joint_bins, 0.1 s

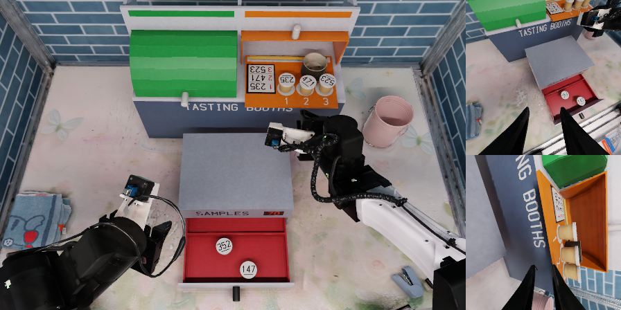R joints 21 89 51 15 4 -72, 439 -151 183, 88 26 -40, 45 -17 88, 26. L joints -58 51 61 -59 -23 -28, 180 138 257, 65 -31 -69, -39 -92 5, 46. Camera 2 -4 867, 45 1 -89, 1 -100 -1

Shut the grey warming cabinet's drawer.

123 130 139 112 115 131 71 114 136 128 125 120 109 124
